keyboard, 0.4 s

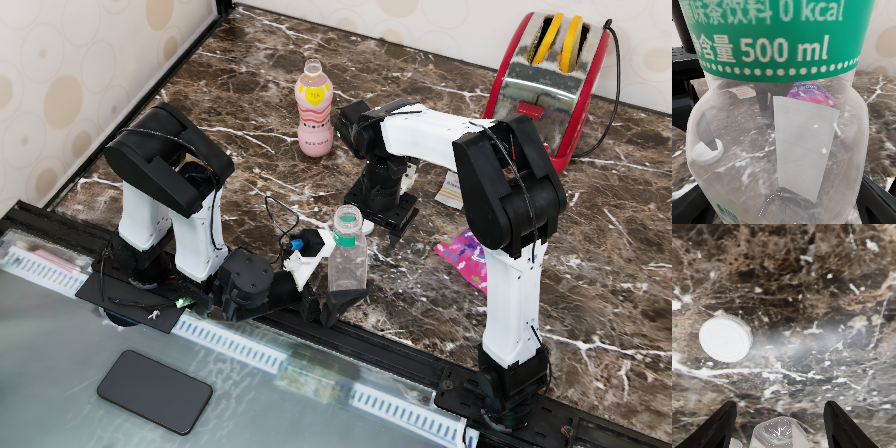R 67 876 674, -2 100 0, 86 1 -51, 62. L 14 860 586, 89 15 42, 43 1 -90, 94. Camera 929, 0 79 62, 100 0 0

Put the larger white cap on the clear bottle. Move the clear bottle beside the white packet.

R> a8 f1 w18 q15 x1
